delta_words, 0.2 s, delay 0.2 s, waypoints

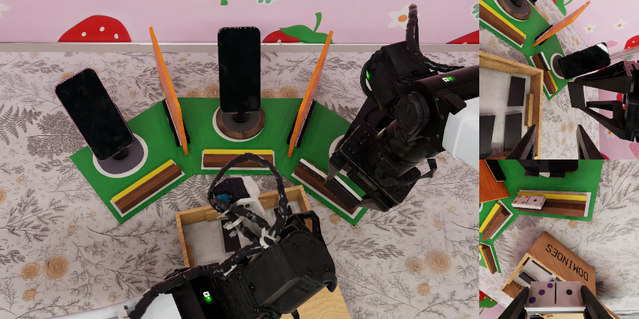R 153 617 338, -30 95 10, 73 29 -63, 53. L 77 598 266, 39 51 76, 68 -72 14, 41. Camera 759, 0 85 53, 100 0 0

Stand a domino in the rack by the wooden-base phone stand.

R right 14 down 41 away 35 tipaway 10 cw 5 tipright 19 close 11 L left 39 down 24 near 16 tipnear 18 cw 5 tipleft 14 open 1
